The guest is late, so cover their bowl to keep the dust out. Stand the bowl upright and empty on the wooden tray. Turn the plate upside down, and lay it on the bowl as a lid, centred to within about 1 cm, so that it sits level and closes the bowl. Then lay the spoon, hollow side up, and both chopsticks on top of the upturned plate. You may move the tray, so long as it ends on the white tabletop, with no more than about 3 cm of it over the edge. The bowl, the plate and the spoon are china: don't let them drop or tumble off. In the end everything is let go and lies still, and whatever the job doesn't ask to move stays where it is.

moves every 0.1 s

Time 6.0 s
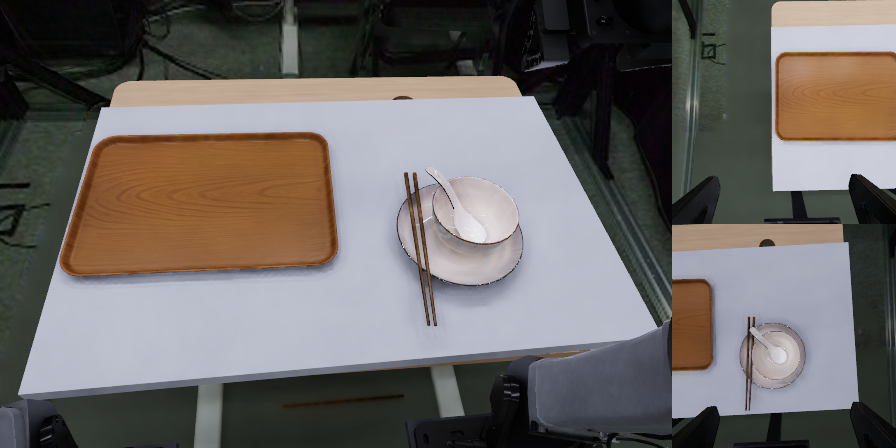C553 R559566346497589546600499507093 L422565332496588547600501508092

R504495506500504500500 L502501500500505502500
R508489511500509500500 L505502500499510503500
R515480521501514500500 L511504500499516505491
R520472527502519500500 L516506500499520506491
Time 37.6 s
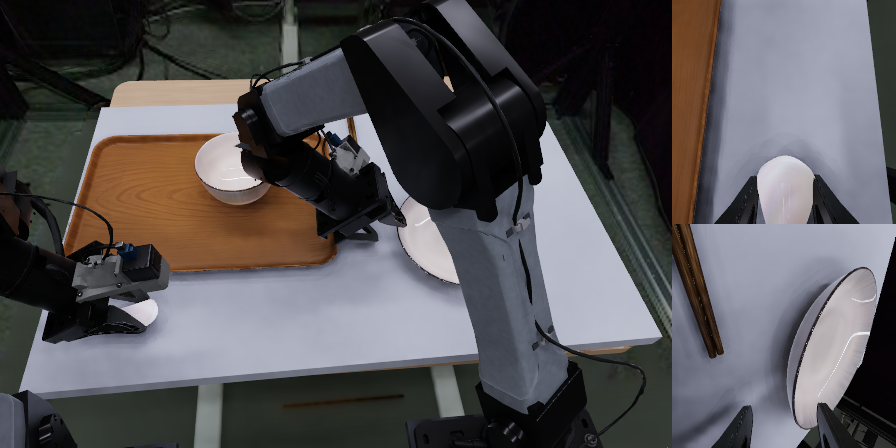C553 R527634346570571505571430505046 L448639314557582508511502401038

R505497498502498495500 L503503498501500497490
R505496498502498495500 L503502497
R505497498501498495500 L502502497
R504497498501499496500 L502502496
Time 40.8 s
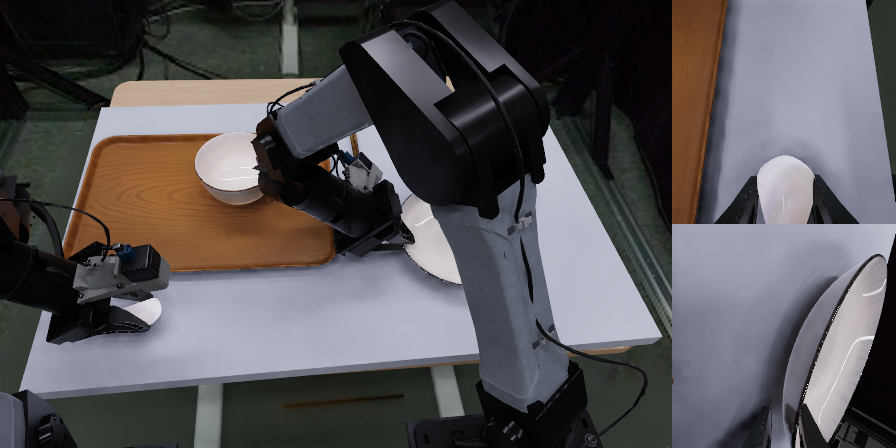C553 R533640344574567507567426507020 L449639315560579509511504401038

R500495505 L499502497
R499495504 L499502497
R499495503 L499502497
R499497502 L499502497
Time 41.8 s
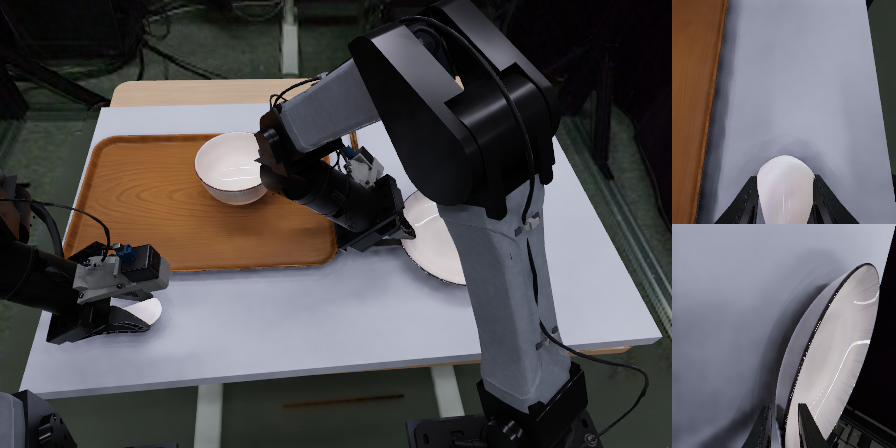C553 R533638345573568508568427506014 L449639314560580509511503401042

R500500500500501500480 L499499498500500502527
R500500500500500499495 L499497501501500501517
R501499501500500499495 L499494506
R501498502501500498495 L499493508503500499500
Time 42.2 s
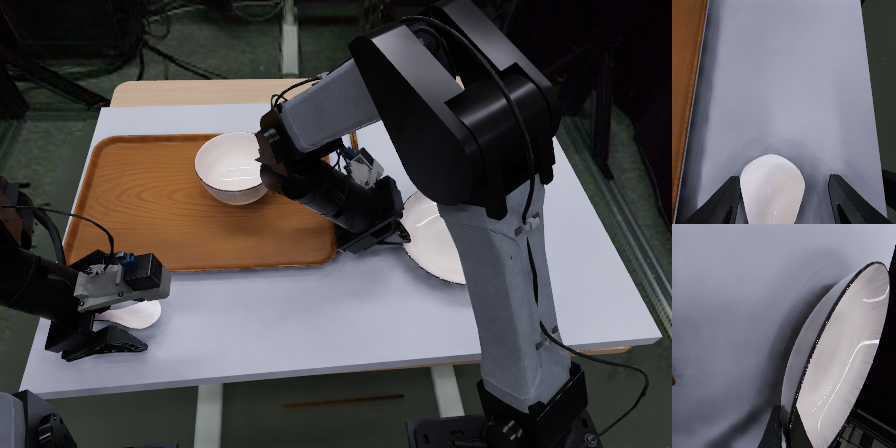C553 R533639345572569507569428506007 L448640312558581507510501401064

R501498502 L500493508503499499500
R501493502 L497486508503499499500
R501487502501500499495 L495480507503499499500
R500479503503500504495 L490471510504499499500
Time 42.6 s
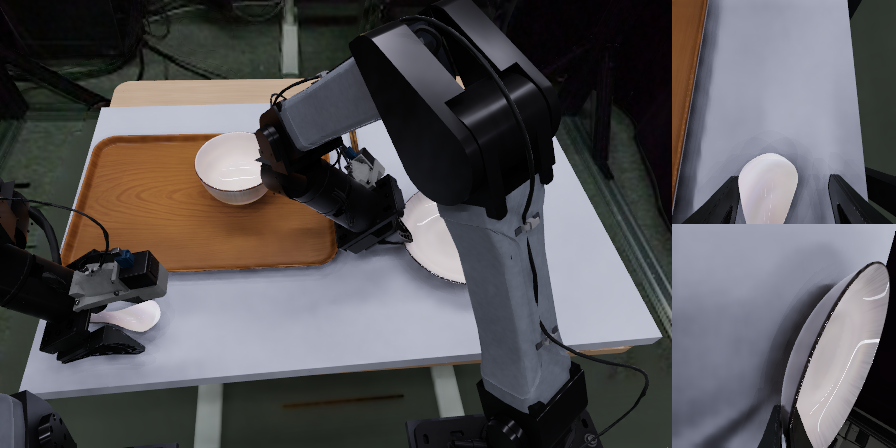C553 R533637344573568506568427507007 L448637311559580504511497401064

R498472504505500509495 L487465512505499499500
R496466504506500516495 L487467514503496496500
R496466502505500520495 L489471515500494494500
R496472499504499522495 L493477518496490490506
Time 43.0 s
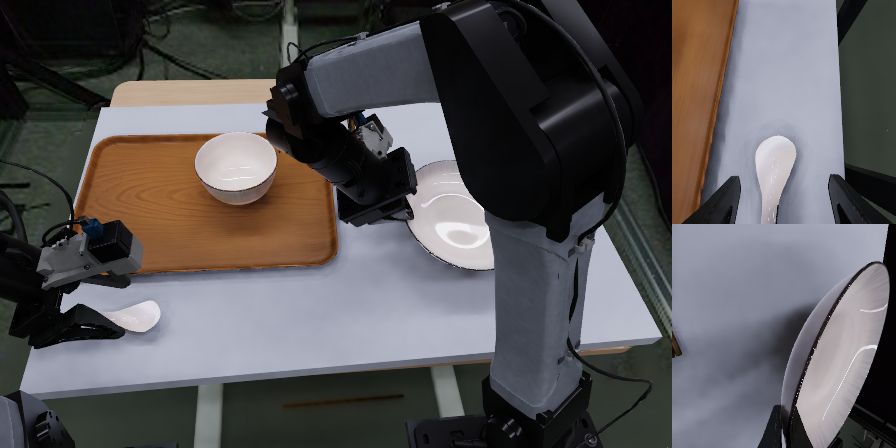C553 R532626347560579512580439498007 L445628312563578505516493401065

R495476497502499523495 L496482521493488486506
R492477497501498523495 L498485525491486484507
R489477498502497524495 L499485528489484484500
R486477499502496525495 L499484533489483483506
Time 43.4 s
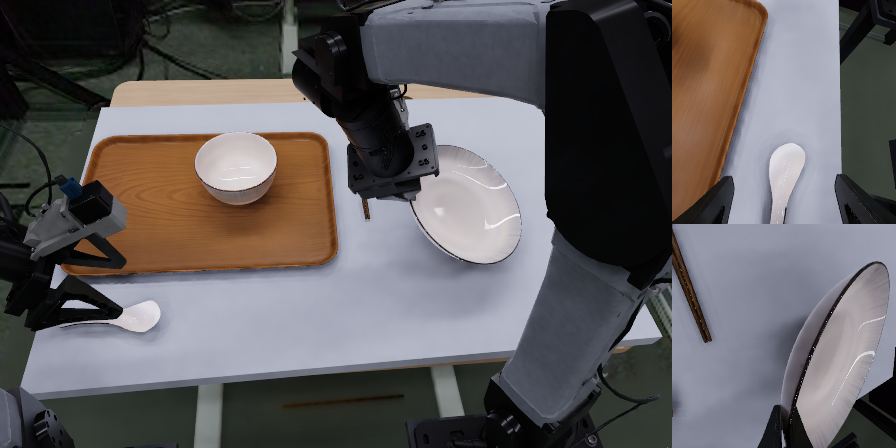C553 R530617348540590517592460493007 L444624317573568503524478405074

R484477499503496526495 L500484535488482483500
R482477500502496526495 L500485539487482483505
R479477501503495527495 L501485541486482482500
R476476503503495527495 L503486544486482482505
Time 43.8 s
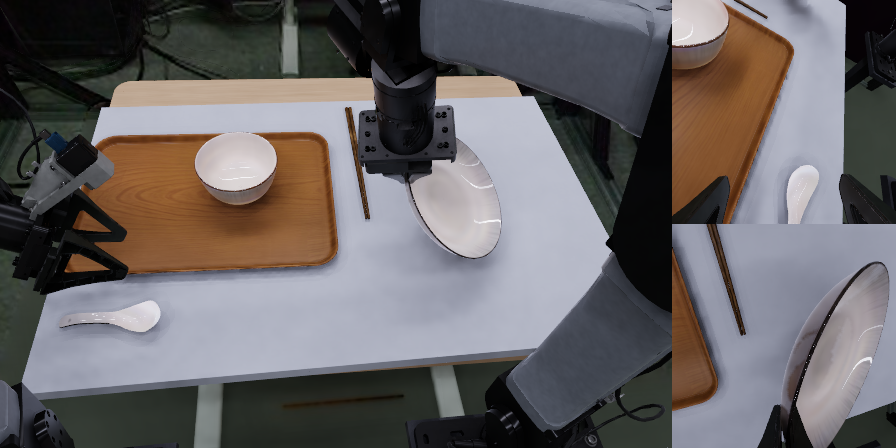C553 R528610349517596521598484492007 L444621327582556507534460415080

R473473506504495529495 L504486545486482482500
R470471507504494530495 L506486546486483482506
R467467510506494531495 L506486548485483481500
R464463511507494532495 L507488548484483481505
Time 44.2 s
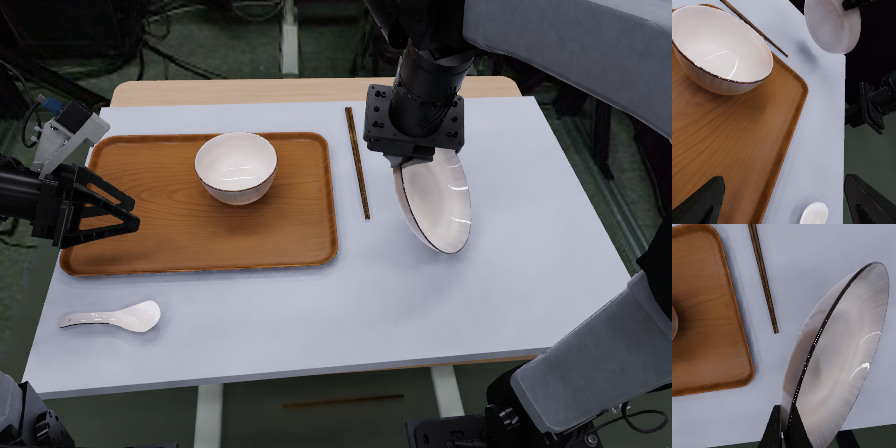C553 R523604350494597524599508491007 L445618340589544513539443427086

R462461511508494533495 L507488548484482480500
R461460511507493533495 L508489548483482480500
R460460511507493534495 L507489549483482480500
R459460511507493534495 L508489548482483479500
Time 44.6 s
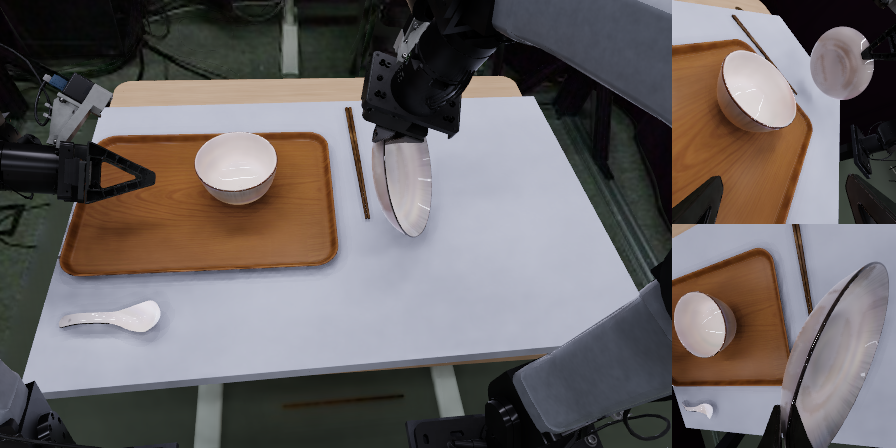C553 R517598354471591530594532493007 L447617353592532523539429441088

R459459509506493535495 L508489545481483478500
R459460506505493536495 L509490542479484477500
R459461505504493536495 L511490536474484474500
R459465501503493536495 L514491525468485471500
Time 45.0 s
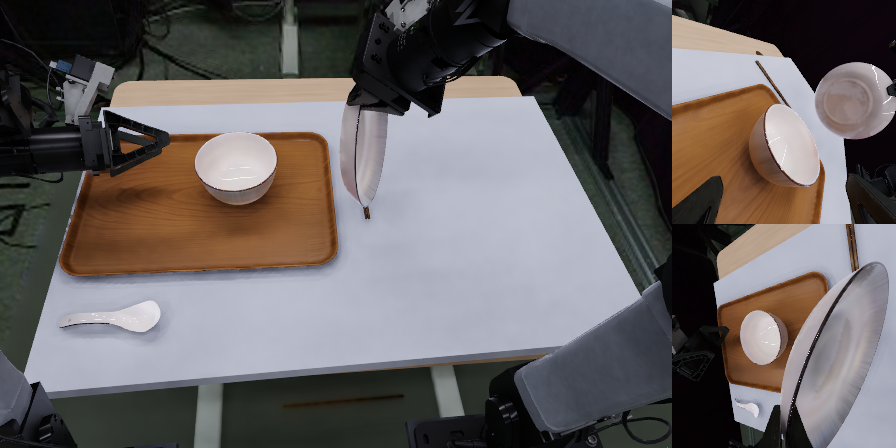C553 R508590361448577536582557497007 L448618369591520537539424448088

R461471496500492536495 L515487519463486469500
R462475494498492536495 L516485519463486467500
R463475494497492536495 L517487518461485465500
R464476492497491535495 L519492515458485463500
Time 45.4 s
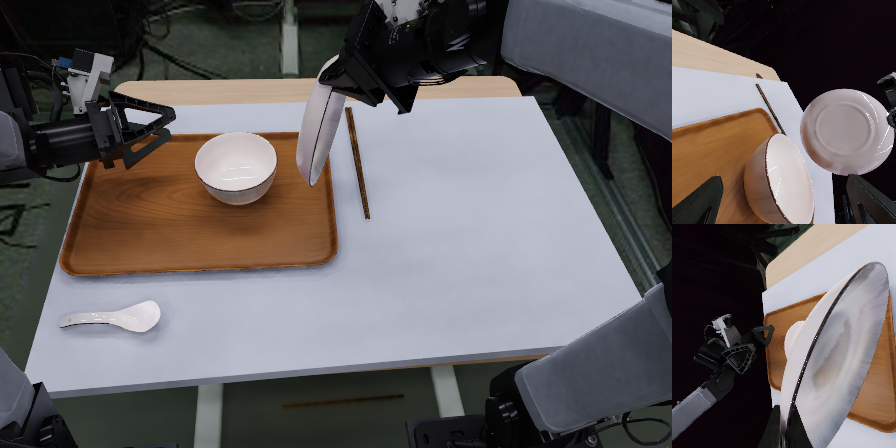C553 R500587365428557540562578499007 L449614376589510545532416455088

R466479490496491535495 L519501513455483461500
R469485488495490534495 L518512510453483462500
R471491486493490532495 L515516508455484464500
R478495483491489524495 L509515507462487471500
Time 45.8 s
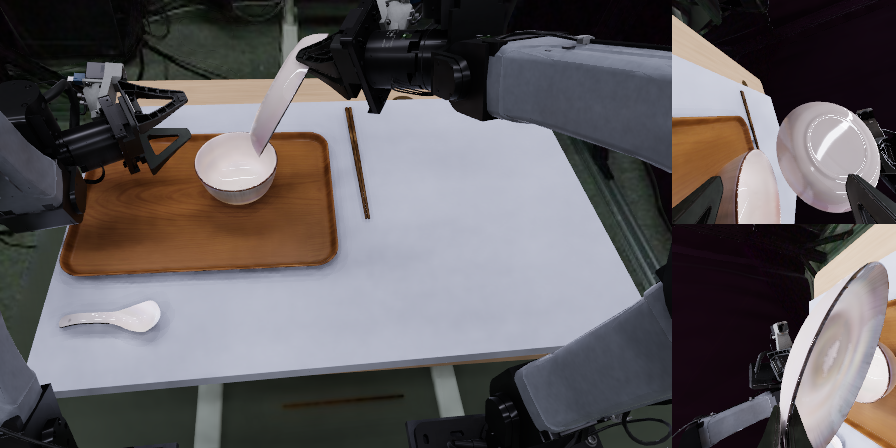C553 R494583368416533544538592505007 L454613377586500552516405473088

R481503483489489520495 L502513508471491479500
R481504484492489518495 L497509507482493488500
R481503486494489517495 L498506505490496493500
R482504484494489514495 L500507503494497496500
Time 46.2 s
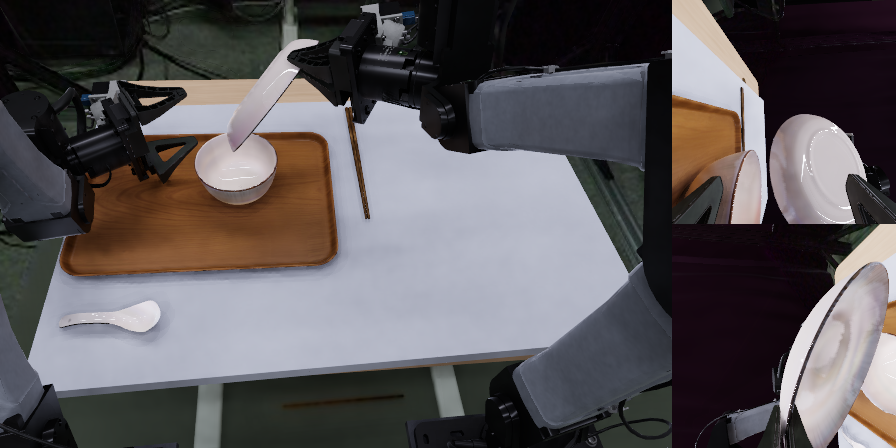C553 R491584369411517543520598501007 L455615379582499557501400496088

R483505484495489513495 L500507502496498498500
R484506484496489513495 L500506502497498499500
R485506485496490512495 L501503501
R487507485495490508495 L501503500
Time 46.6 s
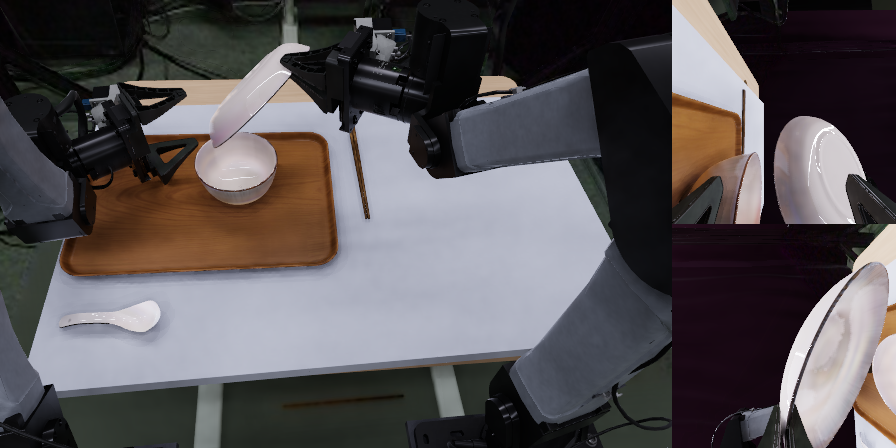C553 R489586370410507543507600499007 L455616379581499559500400499088

R489505484496490505495 L501502499
R490500485499490503495
R490497485501490502495
R490497485502490502495
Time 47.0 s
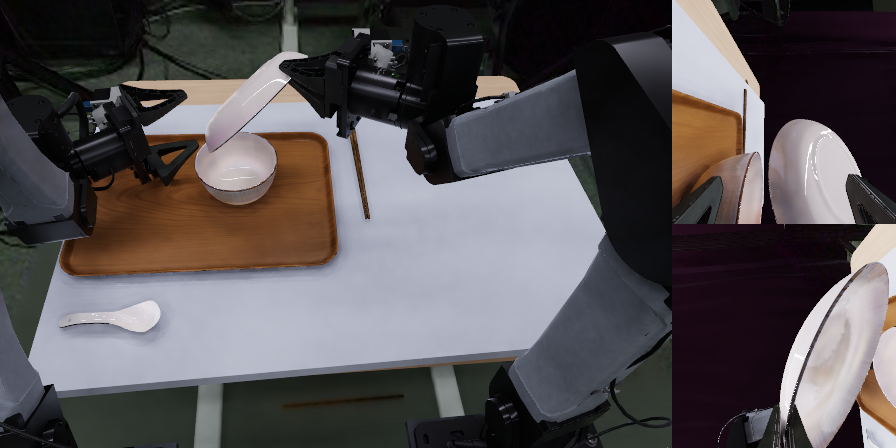C553 R488587369409506542505600495007 L455617379581500559500400500088

R490497485503490502495
R492498486502491501495
R495500489500493500495
R497501493500496500495
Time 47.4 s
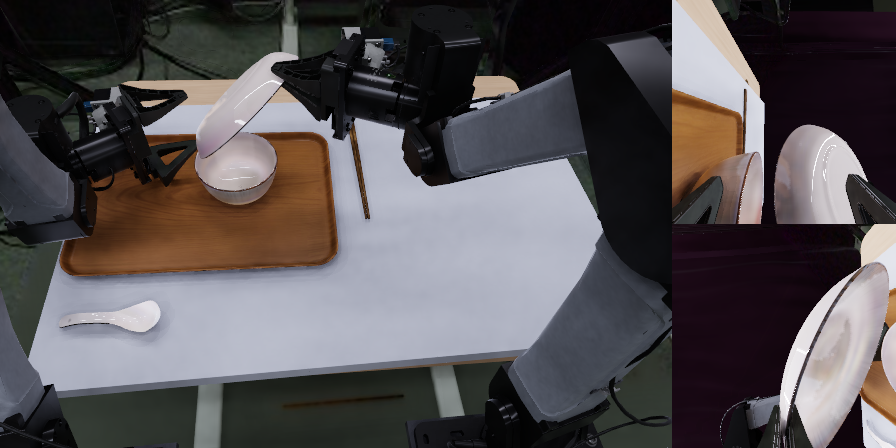C553 R486586366407504536504600498007 L455617379581500559500400500088

R499501496
hold
hold
hold
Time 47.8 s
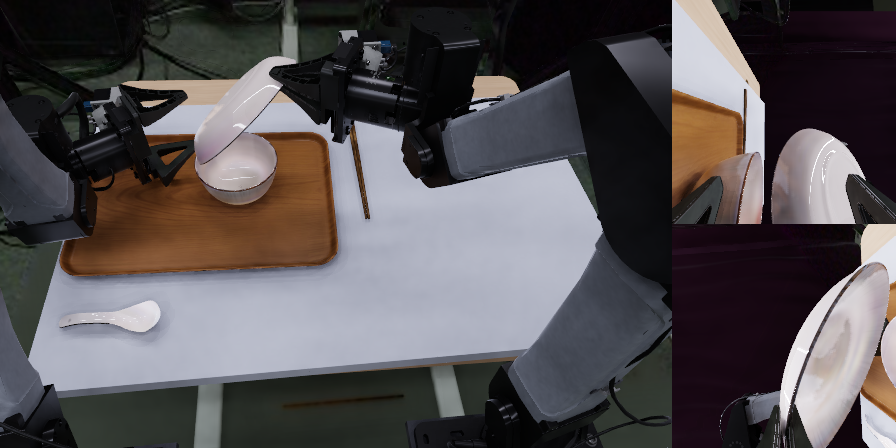C553 R486586365406505534504600497007 L455617379581500559500400500088

R501499502
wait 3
R500499501
R500499501
hold
R496501502 L500500502
R491503503 L500501503
R483506503 L500502504
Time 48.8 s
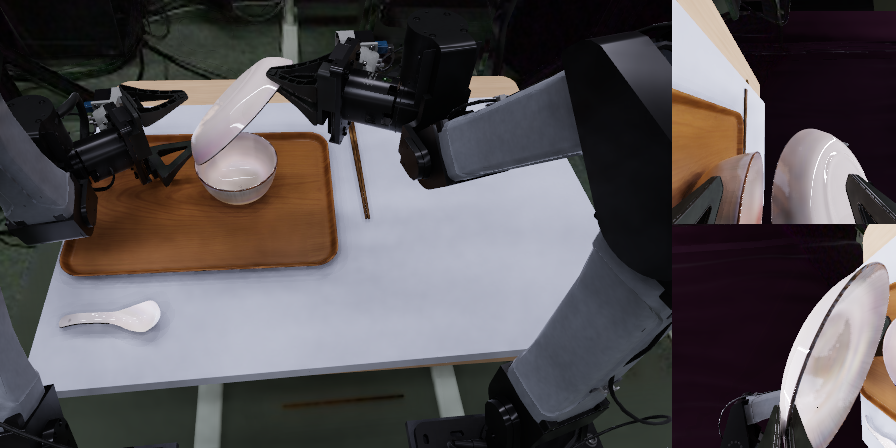C553 R484587365406504533504600497007 L455617379581500559500400500088

R479507505 L500502506
R477505508 L500502506
R477501511 L499501506
R484494512503502502495 L498499506
